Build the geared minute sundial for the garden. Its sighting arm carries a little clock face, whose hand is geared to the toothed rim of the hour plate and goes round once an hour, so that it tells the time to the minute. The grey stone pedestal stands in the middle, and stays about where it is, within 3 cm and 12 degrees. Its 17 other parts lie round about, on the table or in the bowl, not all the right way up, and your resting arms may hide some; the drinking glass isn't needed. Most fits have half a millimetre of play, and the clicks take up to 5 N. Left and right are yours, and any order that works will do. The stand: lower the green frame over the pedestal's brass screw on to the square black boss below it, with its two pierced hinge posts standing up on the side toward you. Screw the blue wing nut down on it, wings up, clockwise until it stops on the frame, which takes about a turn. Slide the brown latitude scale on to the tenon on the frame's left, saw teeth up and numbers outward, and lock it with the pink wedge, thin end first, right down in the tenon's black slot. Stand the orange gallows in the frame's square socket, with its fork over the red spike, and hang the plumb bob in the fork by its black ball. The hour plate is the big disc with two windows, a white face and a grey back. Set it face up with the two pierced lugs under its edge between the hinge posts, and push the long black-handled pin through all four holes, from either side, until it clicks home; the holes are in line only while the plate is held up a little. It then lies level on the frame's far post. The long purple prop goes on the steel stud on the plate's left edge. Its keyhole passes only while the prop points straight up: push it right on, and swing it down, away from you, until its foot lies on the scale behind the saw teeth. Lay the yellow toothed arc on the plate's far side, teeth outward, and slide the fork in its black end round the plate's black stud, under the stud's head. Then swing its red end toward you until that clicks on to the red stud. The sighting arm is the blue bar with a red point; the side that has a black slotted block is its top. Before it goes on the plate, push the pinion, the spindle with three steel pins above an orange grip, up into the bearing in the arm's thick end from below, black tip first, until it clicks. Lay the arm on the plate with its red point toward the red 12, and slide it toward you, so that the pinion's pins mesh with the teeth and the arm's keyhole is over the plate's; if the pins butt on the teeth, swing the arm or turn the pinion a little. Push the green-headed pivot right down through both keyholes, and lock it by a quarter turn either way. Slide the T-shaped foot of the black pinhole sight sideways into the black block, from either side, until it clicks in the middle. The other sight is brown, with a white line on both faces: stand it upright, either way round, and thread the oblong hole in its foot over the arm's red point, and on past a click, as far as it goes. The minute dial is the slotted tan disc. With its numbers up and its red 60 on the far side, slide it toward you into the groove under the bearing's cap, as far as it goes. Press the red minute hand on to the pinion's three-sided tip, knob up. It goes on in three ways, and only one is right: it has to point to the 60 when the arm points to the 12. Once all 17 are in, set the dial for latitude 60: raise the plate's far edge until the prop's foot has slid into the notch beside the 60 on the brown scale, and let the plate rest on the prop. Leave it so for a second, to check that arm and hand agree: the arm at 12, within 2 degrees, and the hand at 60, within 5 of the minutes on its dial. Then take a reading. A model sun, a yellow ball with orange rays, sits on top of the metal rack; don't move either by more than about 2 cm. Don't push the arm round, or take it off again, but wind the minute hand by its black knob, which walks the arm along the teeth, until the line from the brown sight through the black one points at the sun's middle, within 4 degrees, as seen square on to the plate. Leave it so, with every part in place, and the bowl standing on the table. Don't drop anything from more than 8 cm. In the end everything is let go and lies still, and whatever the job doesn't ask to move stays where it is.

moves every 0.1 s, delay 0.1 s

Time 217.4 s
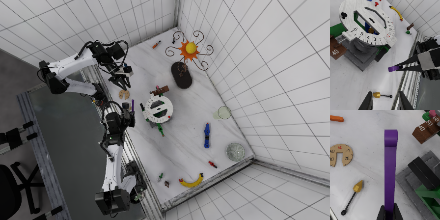C580 R451714287526568568596490472010 L447692314551550430453447429032

R502467540527524503491 L498505497
R503470530522519502491 L498505497
R503472526521517502491 L498505497
R504474523519516502491 L498505497
